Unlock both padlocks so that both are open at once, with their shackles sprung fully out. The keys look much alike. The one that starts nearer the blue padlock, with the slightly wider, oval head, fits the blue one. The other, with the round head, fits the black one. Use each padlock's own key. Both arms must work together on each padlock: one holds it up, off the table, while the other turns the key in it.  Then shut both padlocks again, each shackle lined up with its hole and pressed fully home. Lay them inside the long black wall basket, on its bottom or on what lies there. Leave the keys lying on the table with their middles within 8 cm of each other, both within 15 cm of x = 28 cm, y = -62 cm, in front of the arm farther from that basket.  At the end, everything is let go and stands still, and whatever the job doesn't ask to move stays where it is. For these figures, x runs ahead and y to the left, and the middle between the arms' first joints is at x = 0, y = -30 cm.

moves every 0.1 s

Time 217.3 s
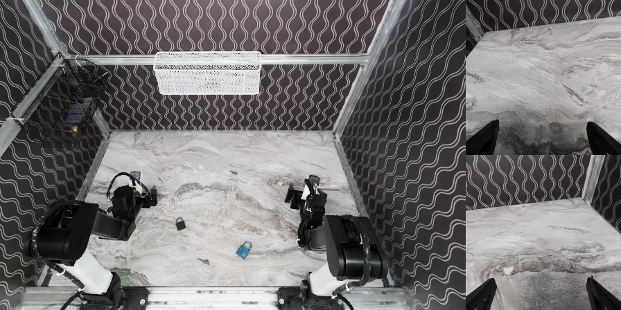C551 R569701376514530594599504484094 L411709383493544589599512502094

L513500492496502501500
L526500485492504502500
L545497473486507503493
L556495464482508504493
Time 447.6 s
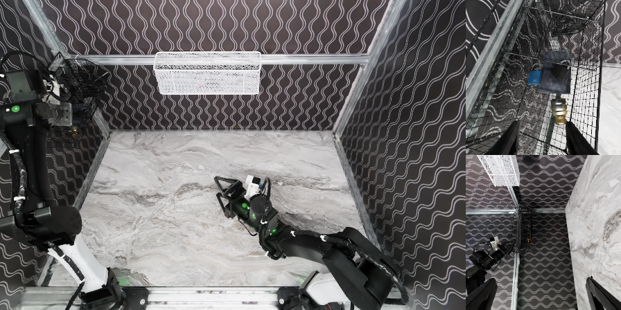C551 R488669356428507569505600495093 L367625397460561568592529528050

L546464465519493481500
L546464466520493480500
L536472474516494483500
L526478483513495486500
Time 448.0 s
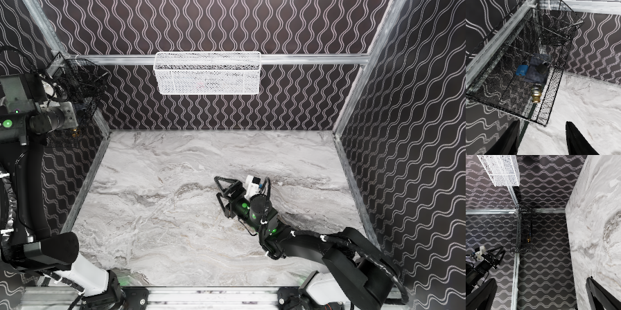C551 R488669356428507569505600495093 L380616386465555576593510536050

L513488494508496491500
L506498500503498494500
L503500502502499497500
L502499502
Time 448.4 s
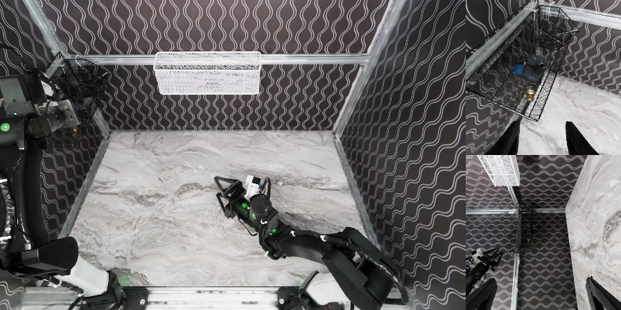C551 R488669356428507569505600495093 L382613385467554578592500539050

L502499502
L502496501
L502495501
L502495501
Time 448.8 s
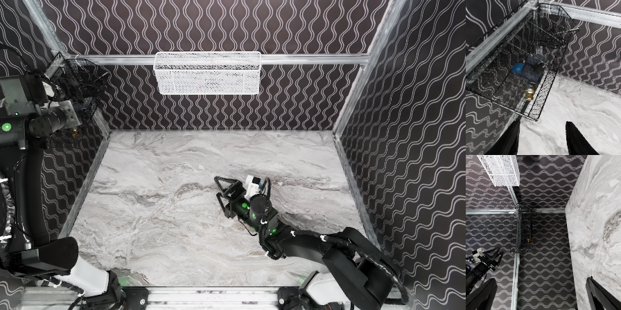C551 R488669356428507569505600495093 L383614385467554578592500539050

L501496501
L500496501
L500497500
L500498500
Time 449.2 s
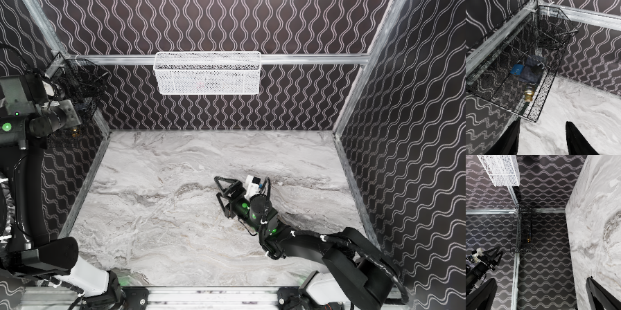C551 R488669356428507569505600495093 L383613385467553578592499539050

L500498499
hold
hold
hold
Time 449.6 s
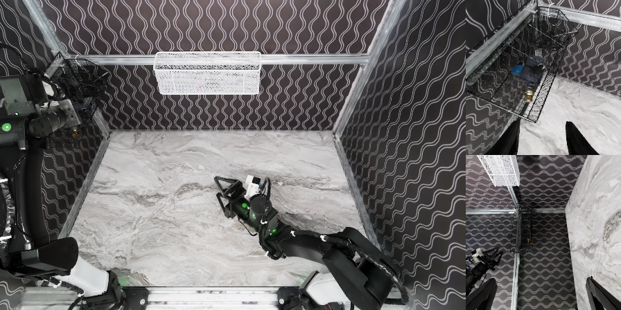C551 R488669356428507569505600495093 L383613385467553578592499539050

hold
hold
hold
hold
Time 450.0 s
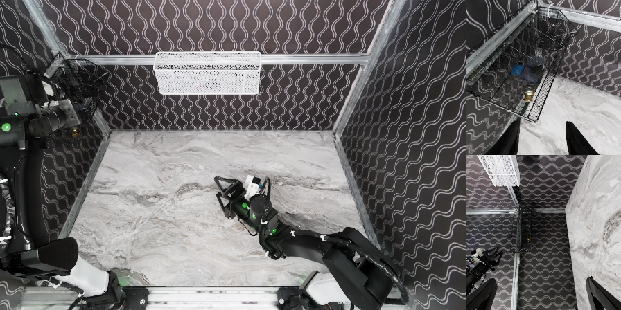C551 R488669356428507569505600495093 L383613385467553578592499539050

hold
hold
hold
hold
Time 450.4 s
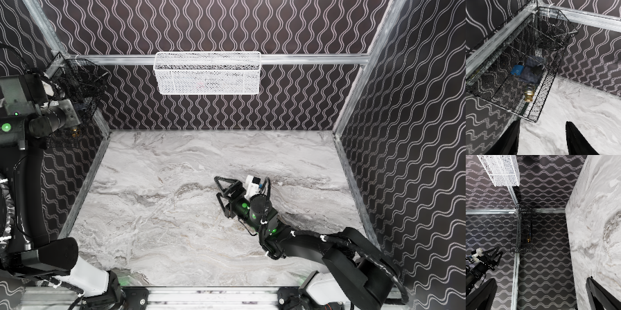C551 R488669356428507569505600495093 L383613385467553578592499539050

done
